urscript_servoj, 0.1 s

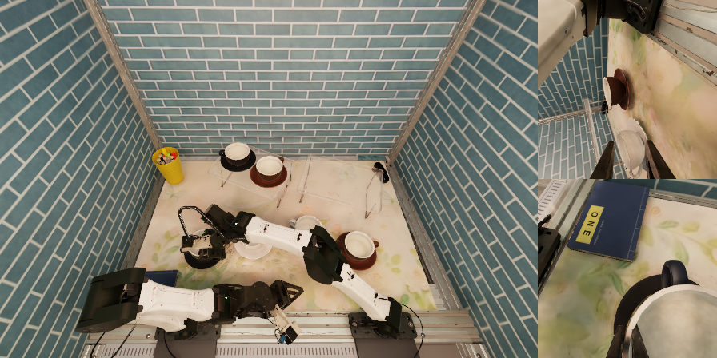R joints 64 145 129 -39 -28 -32, 200 285 90, -19 67 -72, 96 27 -1, 10. L joints -83 67 19 24 -10 85, 69 -32 123, 28 -87 -41, -12 39 -91, 27. Camera -132 57 892, 65 -1 -76, -1 -100 0
servoj([1.1201, 2.5279, 2.2558, -0.6758, -0.4874, -0.5609]) # right
rq_move(227) # right
servoj([-1.4519, 1.1758, 0.3253, 0.4166, -0.1690, 1.4886]) # left
rq_move(183) # left

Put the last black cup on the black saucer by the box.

servoj([1.1201, 2.5356, 2.2300, -0.5787, -0.4716, -0.5624]) # right
rq_move(255) # right
rq_move(181) # left
